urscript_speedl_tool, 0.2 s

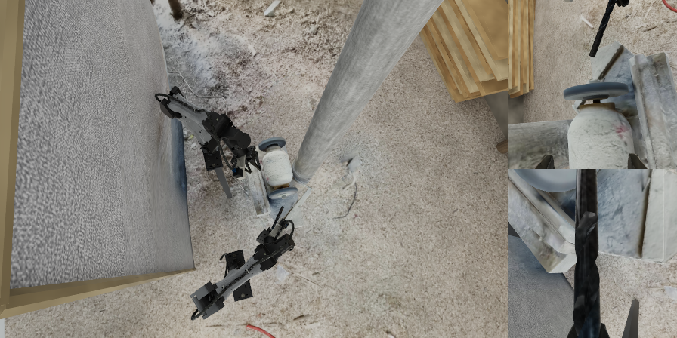R 74 1357 108, 4 81 59, 82 31 -48, 11. L 3 1196 341, 54 66 -53, -81 58 -10, 46. Camera 2701, 0 96 27, 100 0 0

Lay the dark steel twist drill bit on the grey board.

speedl(in_tool([0.013, 0.044, 0.127, -0.34, -0.05, 0.50]), a=5) # right
rq_move(255) # right
speedl(in_tool([0.000, 0.000, 0.000, 0.00, 0.01, -0.01]), a=5) # left
rq_move(127) # left
